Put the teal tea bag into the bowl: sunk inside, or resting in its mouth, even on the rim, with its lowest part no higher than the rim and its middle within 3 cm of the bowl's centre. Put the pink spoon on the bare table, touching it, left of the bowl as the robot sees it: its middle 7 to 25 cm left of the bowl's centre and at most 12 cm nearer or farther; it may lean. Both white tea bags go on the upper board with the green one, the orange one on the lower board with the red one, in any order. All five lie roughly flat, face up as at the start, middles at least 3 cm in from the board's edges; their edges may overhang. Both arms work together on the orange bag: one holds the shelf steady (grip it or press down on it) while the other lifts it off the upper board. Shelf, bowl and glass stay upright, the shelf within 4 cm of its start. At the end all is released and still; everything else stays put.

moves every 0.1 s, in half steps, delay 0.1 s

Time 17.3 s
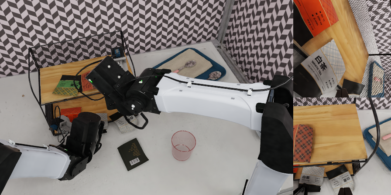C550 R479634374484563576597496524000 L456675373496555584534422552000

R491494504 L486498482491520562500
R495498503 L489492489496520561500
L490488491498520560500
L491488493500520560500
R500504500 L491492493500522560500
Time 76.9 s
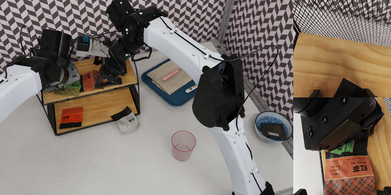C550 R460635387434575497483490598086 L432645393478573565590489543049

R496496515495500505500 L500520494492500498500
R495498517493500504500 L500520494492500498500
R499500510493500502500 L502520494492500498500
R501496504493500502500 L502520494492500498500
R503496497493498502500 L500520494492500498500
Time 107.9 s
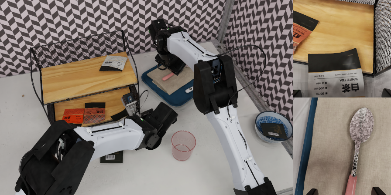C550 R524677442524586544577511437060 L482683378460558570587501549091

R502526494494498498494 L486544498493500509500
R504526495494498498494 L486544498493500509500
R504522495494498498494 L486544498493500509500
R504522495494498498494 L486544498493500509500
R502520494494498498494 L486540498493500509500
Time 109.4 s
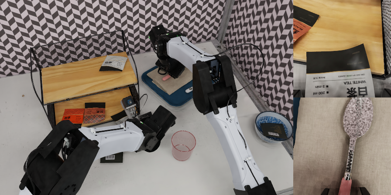C550 R524683440525588541578508437033 L481687379457557570587504550091

R499496502 L497508495
R499496502 L497508495
R499496502 L497508495
R500496500 L499508496
R500496500 L499508496
R500496500 L499508496
R500494500 L499508496
R500494500 L499506496
R500494500 L497506495
R500494500 L499506498
R500494500500500500495 L499506496498500501495
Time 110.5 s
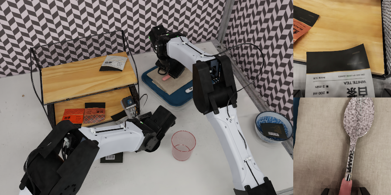C550 R524683440524588541578508437033 L481687379457557570587504550091

R500494500500500500495 L499506496498500501495
R498494499500500500494 L499506496498500501494
R498496499500500500494 L499506498496500501494
R498494499500500500494 L499506498496502501494
R498494501500500500494 L501506498496502501494
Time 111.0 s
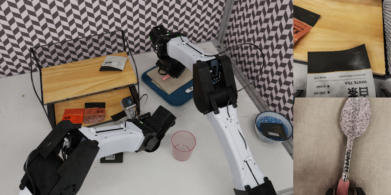C550 R525683440525588541578507437024 L480687379457557570586504550082

R498494501500500500494 L501506498498502501494
R498496501502500501494 L501506498498502501494
R500500500501500498494 L499506498498502501494
R500502500501500498494 L499506498498502501494
R502502501501500498495 L499506498498500501494
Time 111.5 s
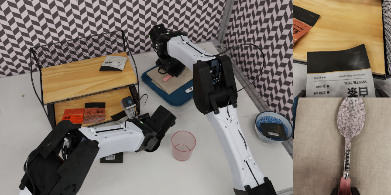C550 R524682440524588541578508437014 L480687379457557570586504550072

R502502501501502498495 L499506498498500501494
R504502501501502498495 L499506498498500501494
R502502501501500498495 L499506498498500501495
R504502501501500498507 L499506498498500501495
L499504498498500501507
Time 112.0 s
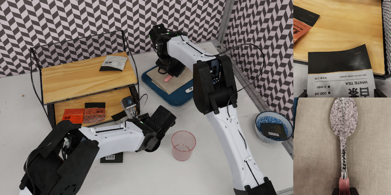C550 R524682440524588541578508437012 L480687379457557570587504550069

L497504497
L497504497
L497504497
R502488501 L497504497
R502476501 L497504497
R502468501 L499504498
R502468501 L497504497
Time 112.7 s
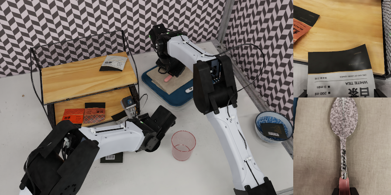C550 R525681440524588541578508437012 L480687379457557570587504550069

R502472501 L497504497
R503476497 L497504497
R500470500 L499504498
R500470500 L497504497
R502474499 L497504497
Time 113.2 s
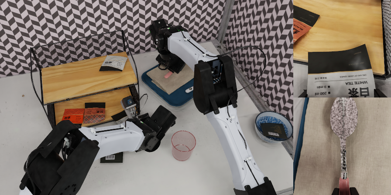C550 R525676441524587542577509437012 L480687379457557570587504550069

R504486495 L499504498
R504494495 L499504498
R501496496 L497504497
L499504498
R503510497 L497504497
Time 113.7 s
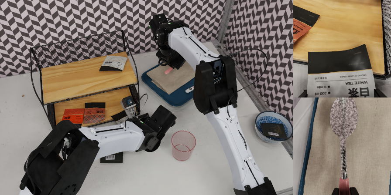C550 R524672441524587543577510437012 L480687379457557570587504550069

R503510497 L497504497
R502510499 L497504497
R502510499 L497504497
R501510498 L497504497
R501510498 L497504497
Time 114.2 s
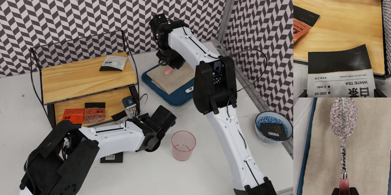C550 R525672441524587542577509437012 L480687379457557570587504550069

R500508500 L497504497
R502504501 L497504497
L499504498
R499496502 L499504498
R499494502 L497504497
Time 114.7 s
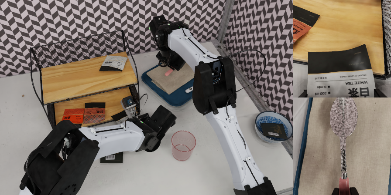C550 R525674441525588541577507437012 L480687379457557570587504550069

R499496502 L499504498
R500496500 L497504497
L499504498
L499504498
R495488509513498506500 L504496499503500497500
R491476518524496511500 L513488499508498494500
R501466490526494511500 L512474493505500495500
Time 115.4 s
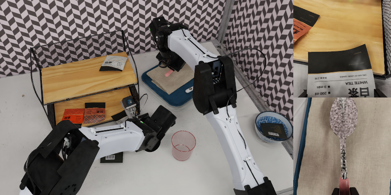C550 R525677440525588540578506437012 L480687379457557570586504550069

R506436477532492513500 L512460487503500497500
R501422488531494515500 L510460488
R501426488527494514500 L508454488501500498500
R504448476520494510500 L507448490501500498500
R517478440505492505500 L510442488500502500500
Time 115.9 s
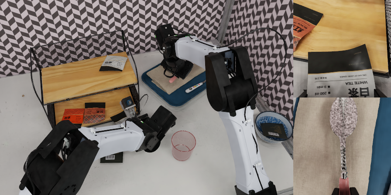C550 R529674431522585547579512440012 L480687378456558568586506551069

R513480452503494505500 L513442491
R510470455507494506500 L516442496505502495500
R513468452510492509500 L518444501508502492500
R520472435506492508500 L519444505511502491500
R521470433506492508500 L519446505513502491500
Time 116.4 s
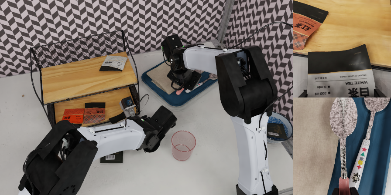C550 R535676417523586544581508442012 L478687375454560565586511550069

R518472436508492508500 L521446508513502491500
R519478433506492508500 L520446510513502489500
R511482453506492508500 L521448514516500488500
R510482455506492508500 L517448519518498488500
R512486449506492510500 L514454523520498489500
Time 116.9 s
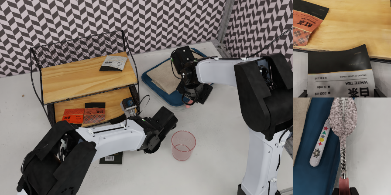C550 R541674402523587544583507444012 L479685373454562564587514548069

R522488429502492509500 L511464522517496490500
R515486446502494509500 L507476519514496494500
R513486447502494507500 L503486513509496498500
R514492442502492507500 L500492508506498500500
R522498421498492506500 L500494506
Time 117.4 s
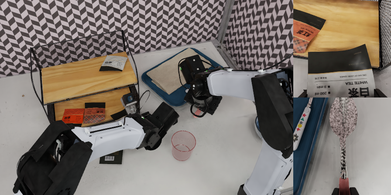C550 R546674390522587544584506446012 L481681375457560568587507549069

R515494438500492506500
R514492442500492508500
R518498434500492508500
R523502417498492508500
R515500438498492506500 L498504499
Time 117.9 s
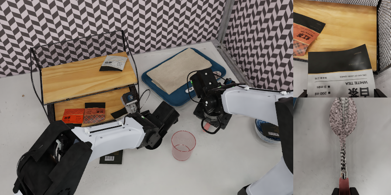C550 R552674376521587544586505448012 L481680376457558569587506550069

R513500439498492506500
R517504432498492506500
R521508423496492505500
R513506454509494511500
R499508487519496514500
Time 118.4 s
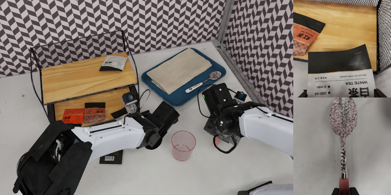C550 R557673363519587546587507451012 L481680376457558569587506550069

R495528496515496513500
R489534501509496511500
R489532503506496510500
R488526505504498507500
R489522501500498506500
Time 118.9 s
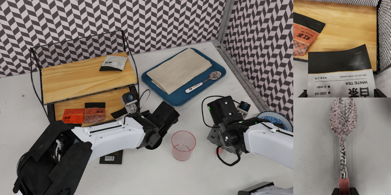C550 R558679360518585549587509451012 L481680376457558569587506550069

R490518497498498506500
R494516492498498506500
R494518490496498505500
R496520486496498505500
R493520488495498505500
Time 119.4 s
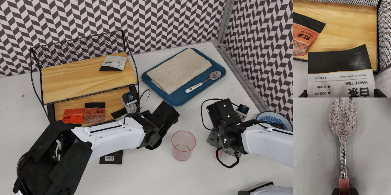C550 R559682359519586547587508451012 L481680376457558569587506550069

R493518488496498505500
R492512492498498506500
R493508494500498506500
R492506498500498506500
R492506498500498506500
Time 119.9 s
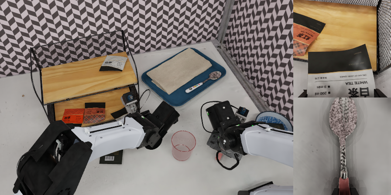C550 R559683358520587545587506451012 L481680376457558569587506550069

R490506497500498506500
R490504499500498506500
R490506497500498506500
R493504496500498506500
R495504496
R497504495
R499502496
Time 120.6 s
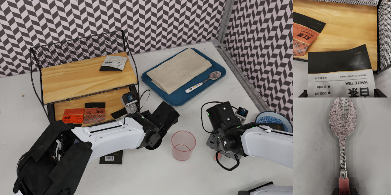C550 R558684358517587546587509452012 L481680376457558569587506550069

hold
hold
hold
hold
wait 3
R502500499499500498520 L511484491498510499500
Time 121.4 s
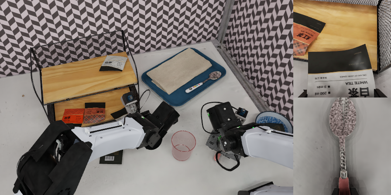C550 R558684358516587546587510452012 L481680376457558569587506550069

R502500499499500498520 L520468481496522499500
R502488501501500498513 L520442464492532500500
R501474504 L525410455493536496500
R500466506 L526398457495534495500
R499432512 L521390460495540496500
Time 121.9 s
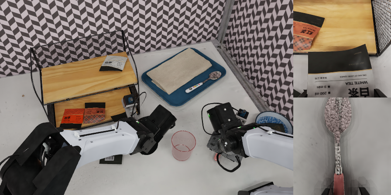C550 R558684356516588544587508452032 L481676369465562570592511537069

R498402514504502499500 L513394462490546499500
R498392501506512500500 L501384467487552501500
R499404481505524497500 L498370477486556498500
R487434457503526497500 L491376489488552497500
R473448449505524495500 L482394499490546497500
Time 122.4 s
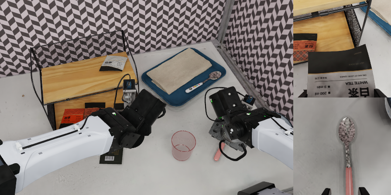C550 R556667357516586548585512449032 L483653362487567573599509509069

R466452451511522497500 L485408502492542498500
R459448460515518498500 L483420518497538497500
R454446464516516500500 L475426530500534494500
R447446467516512500500 L467430545505528491500
R469460479513514499500 L478444533505522491500
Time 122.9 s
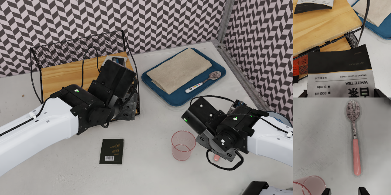C550 R544660347516585550585513449032 L476641366503571570599508488069

R465466484513508497500 L478454535507518491500
R456470486516502494500 L470460541507518491500
R431466481518492495500 L456460554507516491500
R450470492516496496500 L466458549508512492500
R450476501519498499500 L470464550508510492500
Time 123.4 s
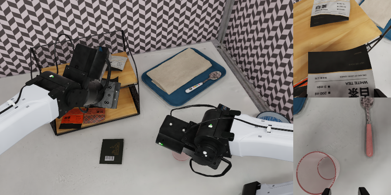C550 R532656341515583554588514454032 L466638374509572569598506481069

R441480504521494498500 L474478549506510493500
R418484502522486496500 L463484558505510495500
R428484505521488500500 L464488554505506495500
R425488510522490504500 L474494555507502496500
R417492514526488505500 L491494556510500494500
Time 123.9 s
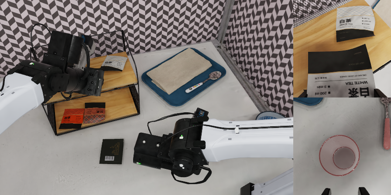C550 R521656339514579560592513462032 L456637382510572569598505480069

R403498514526484503500 L496496567512498493500
R419494515524488504500 L500490558512498493500
R419496517526488503500 L500494554512498493500
R414500518529486502500 L506496547512500493500
R404508517530484498500 L511502549512500493500
